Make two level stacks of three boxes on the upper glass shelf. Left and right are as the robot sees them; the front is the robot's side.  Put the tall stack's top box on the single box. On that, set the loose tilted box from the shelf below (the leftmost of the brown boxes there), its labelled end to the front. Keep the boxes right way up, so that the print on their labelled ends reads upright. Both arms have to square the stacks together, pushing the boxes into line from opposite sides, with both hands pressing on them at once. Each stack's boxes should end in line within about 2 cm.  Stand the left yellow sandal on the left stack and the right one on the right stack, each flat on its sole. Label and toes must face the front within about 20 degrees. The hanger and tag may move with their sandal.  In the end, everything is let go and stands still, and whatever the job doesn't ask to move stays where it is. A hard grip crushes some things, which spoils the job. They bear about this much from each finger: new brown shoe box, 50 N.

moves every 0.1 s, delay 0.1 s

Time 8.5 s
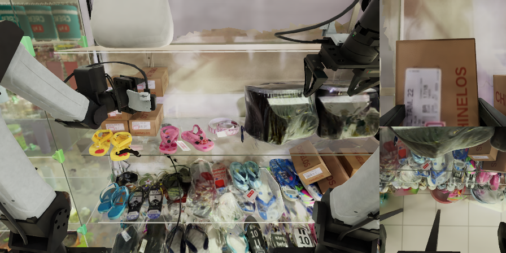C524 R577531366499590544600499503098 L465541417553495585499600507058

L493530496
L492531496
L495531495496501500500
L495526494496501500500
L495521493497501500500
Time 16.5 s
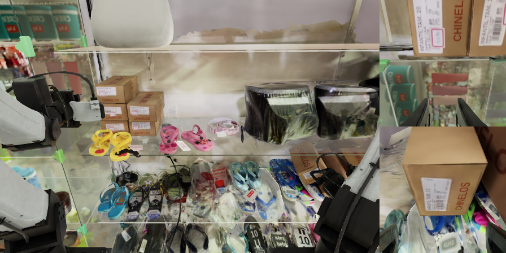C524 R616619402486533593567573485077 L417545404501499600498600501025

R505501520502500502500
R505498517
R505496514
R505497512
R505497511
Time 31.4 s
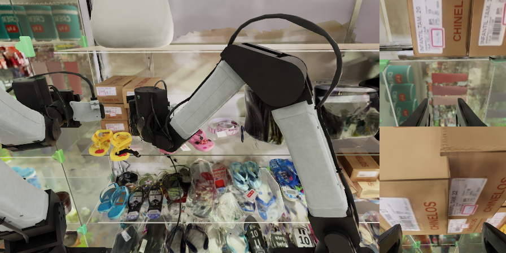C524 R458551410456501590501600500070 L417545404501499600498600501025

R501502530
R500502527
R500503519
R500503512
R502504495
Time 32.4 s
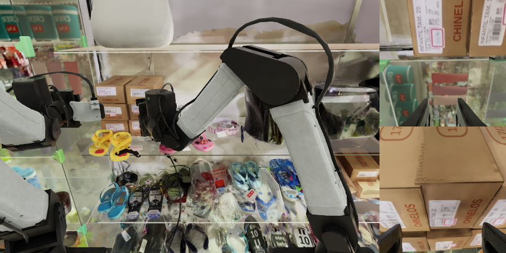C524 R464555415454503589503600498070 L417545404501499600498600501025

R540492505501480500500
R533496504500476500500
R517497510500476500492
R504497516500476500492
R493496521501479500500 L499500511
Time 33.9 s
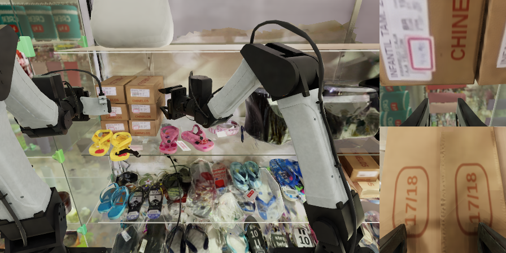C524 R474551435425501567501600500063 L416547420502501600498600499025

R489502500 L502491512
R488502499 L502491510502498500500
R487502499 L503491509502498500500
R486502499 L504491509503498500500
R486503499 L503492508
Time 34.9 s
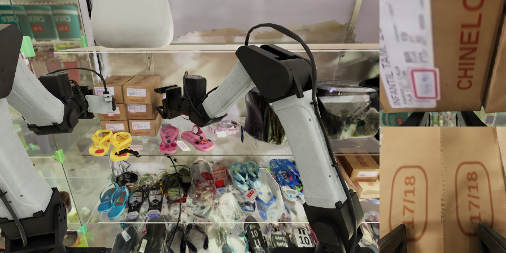C524 R470551436425501567501600500063 L417546422498501600498600499025

R492502497 L506493506
R492502497 L506493506
R493502497 L506494504501503500500
R494502497 L506494502501503500500
R494502497 L505495501
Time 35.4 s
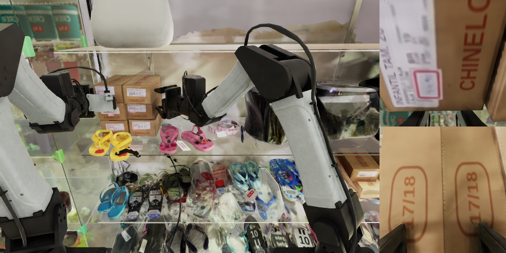C524 R470551437426501567501600499063 L417545424497500600497600500025

R494502496 L505497500
R494502496 L505498500
R494502496 L504498500
R494502497 L504498500
R494502497 L504499499
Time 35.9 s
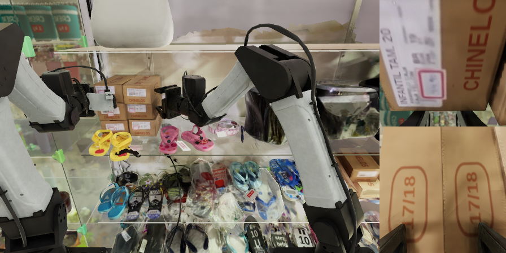C524 R470551437426501567501600499063 L417545424498500600497600500025

R494502496 L503499499
R494502496 L503499499
R494502496 L503499499
R494502496 L503499499
R494502496 L502499499
R494502496 L502499499
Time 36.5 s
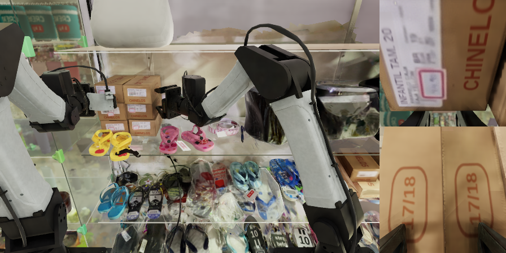C524 R470551437426501568501600499063 L418545424499500600498600500025

R494502496 L502499499
R504501493500497499493 L494499494
R514502491500497499493 L486499489
R518501482503497496500 L487499476
R522501474505497492500 L486502464
R520490473512499488500 L484511456497494499500
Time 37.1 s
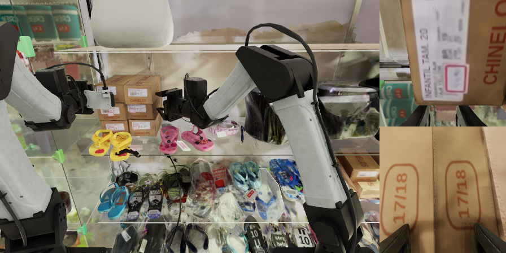C524 R471555434425504566504600498056 L420540421507496600497600504025

R516480474519501486500 L480517456495491498500
R513481474522502483500 L479516457493490495500
R512488474522503481500 L479513458492489492500
R514492477522504480500 L479507460490488487500
R516492480522505480500 L480504462489487484500
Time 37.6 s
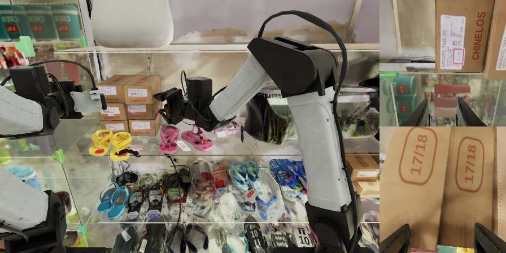C524 R472552424424506565522596517056 L421539403510501600502600499025

R515492480523506480500 L478498464488486482500
R515492480523506480500 L475488467490486481500
R514494480523506479500 L473480470491485481500
R515495482523506479500 L474481471490485481500
R514496482523506480500 L475484474489486481500
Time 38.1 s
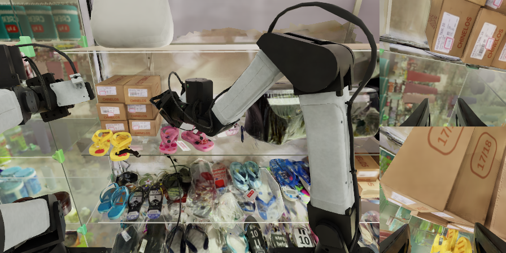C524 R472551415426507567544581539056 L420536387507518598528594480025

R514498482522506480500 L475485476490485482500
R514499482522506479500 L475486478490485482500
R514499483522506479500 L475488479489485482500
R513499484522506479500 L475487481489485482500
R513500484522505479500 L474490483487485482500
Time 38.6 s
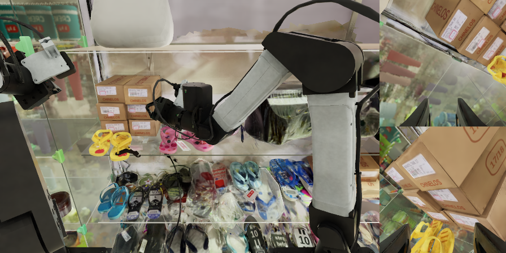C524 R471552406429508570561556556056 L417527376504531595555579472025

R513502484521505479500 L473491486487485483500
R512503484521505479500 L472490487487485484500
R511503485521505480500 L472491488487484484500
R511504485521505479500 L471491488487484484500
R511506486521506479500 L471491489487484484500
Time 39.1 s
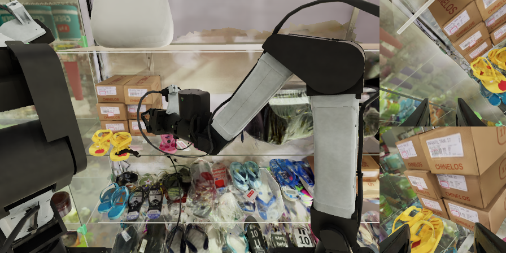C524 R469554398430507572571524566056 L414519370505545589578554468025

R511508486521506479500 L470491489486485485500
R510510487521506478500 L472495491488487488500
R510515488519506477500 L473499492489488492500
R509519489519505476500 L477507494491490496500
R508522489518505476500 L480508494493492500500
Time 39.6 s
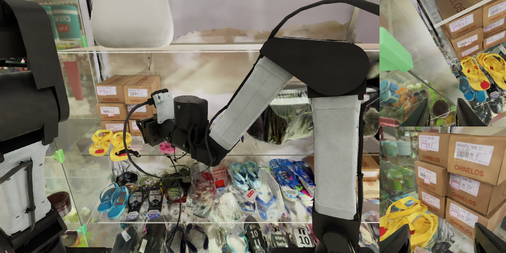C524 R466554391432503574573490568056 L410512367507554584590532471025

R507524490518505475500 L482512494493493500500
R507523489518505475500 L482513495493493500500
R507523490518505476500 L482514495493493501500
R506523490519505476500 L482514495493493501500
R506524491518506475500 L484513495493494501500
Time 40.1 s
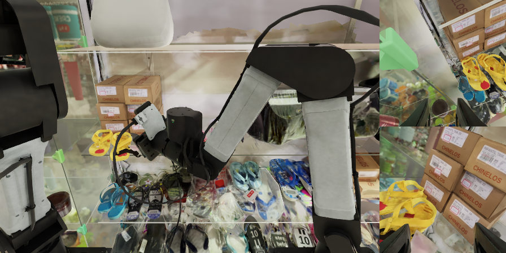C524 R462560384433502575567457561056 L409511367506554584591531473025

R506525491518506475500 L487511496494495501500
R506523492518505476500 L492509497496497501500
R505522493519505476500 L496506497497499501500
R504522493519505476500 L499504499
R503521493519505476500 L500503500
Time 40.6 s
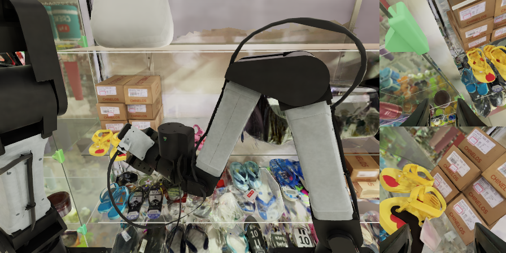C524 R459567378435502576552428547056 L405514366502559581592531476025

R502519494519505477500
R500516496519505478500
R498514497519505478500
R497511497520504479500
R497511497520504480500
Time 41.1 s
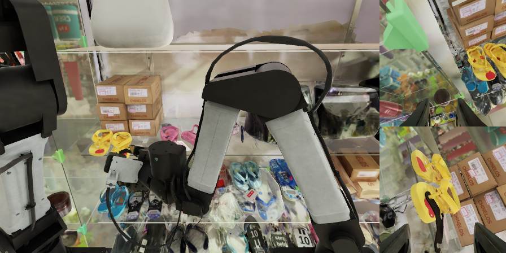C524 R455577373435503576528408528056 L405514366502559580592531475025

R497513497520504479500
R497513497519504479500
R497511498518504481500
R495506507514504486500
R494503516510504490500
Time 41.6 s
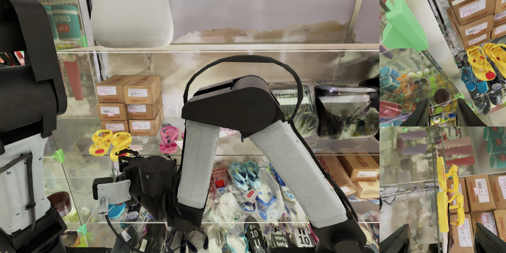C524 R450583369435501576505400505056 L405514366502559580592531475025

R496498524506504495500
R498498525503504497500
R501499525501503498500
R503499520501502498500
R502499517
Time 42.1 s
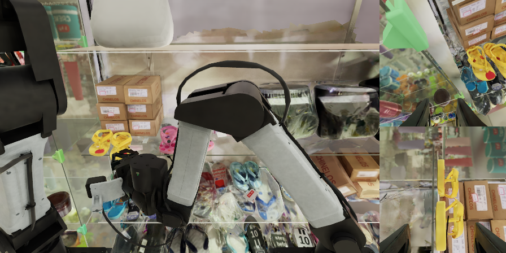C524 R446583374437500578500400499056 L405514366502559580592531475025

R502500516
R502501516
R502501516
R502501516
R503500516
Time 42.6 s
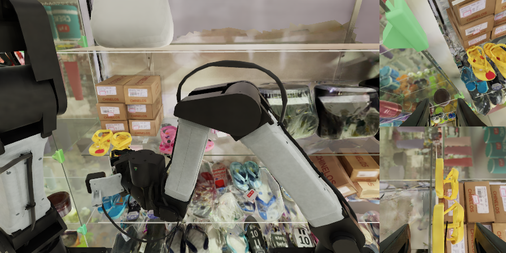C524 R444582377437500578499400499056 L405514366502559580592531475025

R504501513
R505501511
R506502509
R506502509
R506501509
R506501509
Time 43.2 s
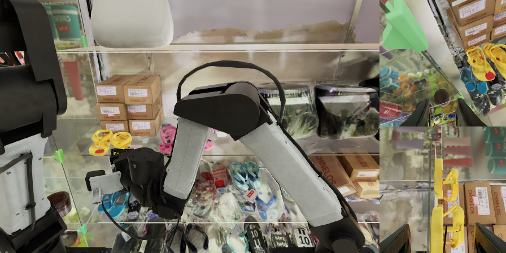C524 R444582379437499578499400499056 L405514366502559581592530475025

R506501507
R504501504
R502501501
R502501500
R502501499
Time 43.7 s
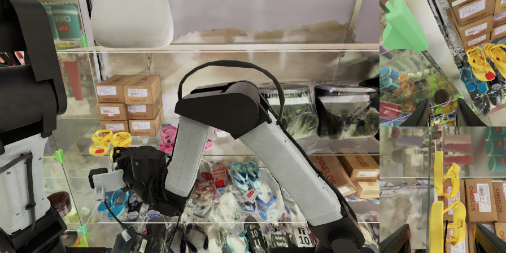C524 R445582381438500578499400498056 L405514366502559581592530475025

R502501500
R502501500
R502501500
R502501499
R502501499
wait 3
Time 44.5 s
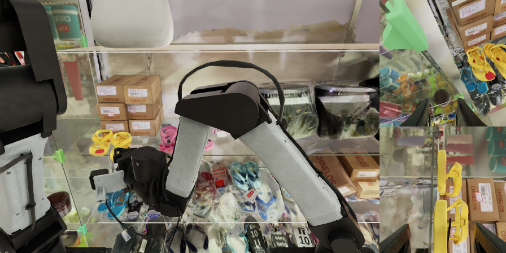C524 R445583381438500578498400499056 L405514366502559581592530475025

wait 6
R500498500500501501460
R500498500500501501460
R500498500500500501465
R499499500500500501483
R499499500500500500495
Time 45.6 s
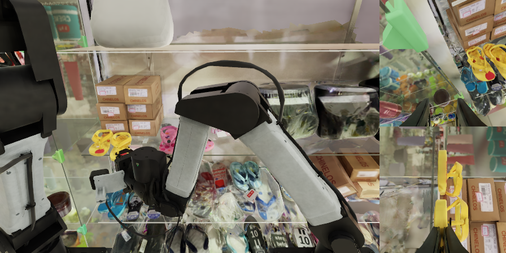C524 R445583381438500578498400499005 L405514366502559581592530475025

hold
R499498500
R499489497
R499480494
R505469480500499501496
R511462466
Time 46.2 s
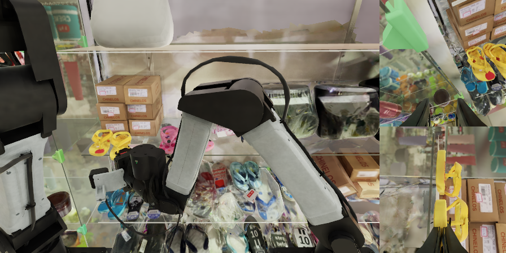C524 R445581380438502578496400499004 L405514366502559581592530475025

R519453472500498502496
R525446487500498502496
R520437500501500503496
R510431504502501504496
R499431501503502504496
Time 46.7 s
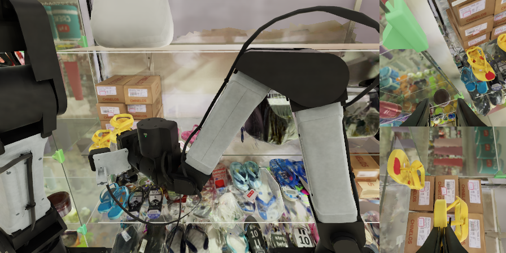C524 R453561372436502577495400499004 L405514366502559581592530475025

R492426500504504505496
R496419501507507506496
R506417501508510506496
R513440514507513505496
R518463528506514503496
